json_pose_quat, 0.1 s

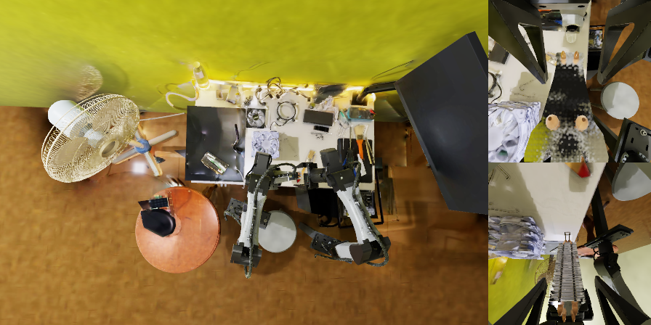R 237 100 794, -26 63 -74, -91 -42 -4, 69. L 214 161 782, 29 -54 -79, -90 -43 -4, 33. Camera 124 300 1834, 8 3 -100, 37 -93 1
{"right": {"position": [0.237, 0.100, 0.794], "rotation": [0.210, -0.788, 0.498, 0.296], "gripper": 0.069}, "left": {"position": [0.214, 0.161, 0.782], "rotation": [0.157, 0.796, -0.510, 0.284], "gripper": 0.033}}

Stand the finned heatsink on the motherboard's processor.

{"right": {"position": [0.238, 0.102, 0.790], "rotation": [0.205, -0.788, 0.503, 0.289], "gripper": 0.070}, "left": {"gripper": 0.000}}
